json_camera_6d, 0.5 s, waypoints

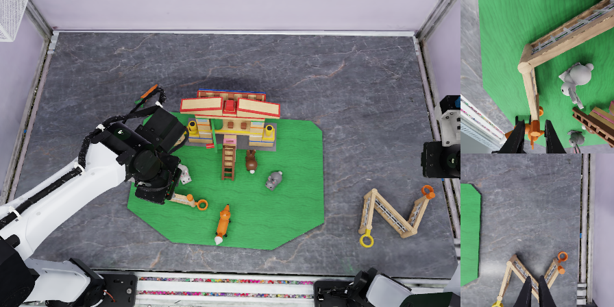R 402 9 707, 3 -3 100, 100 1 -3, 9. L -133 81 791, 18 39 90, 31 -89 33, 21. Camera 863, -2 -38 -93
{"right": {"position": [0.402, 0.009, 0.707], "rotation": [0.011, -0.999, -0.032, 0.999, 0.012, -0.029], "gripper": 0.009}, "left": {"position": [-0.133, 0.081, 0.791], "rotation": [-0.935, -0.219, 0.279, 0.307, -0.894, 0.325], "gripper": 0.021}}

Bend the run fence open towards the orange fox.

{"right": {"position": [0.402, 0.009, 0.707], "rotation": [0.011, -0.999, -0.032, 1.000, 0.012, -0.028], "gripper": 0.009}, "left": {"position": [-0.131, 0.075, 0.767], "rotation": [-0.191, -0.887, 0.420, 0.972, -0.232, -0.047], "gripper": 0.027}}
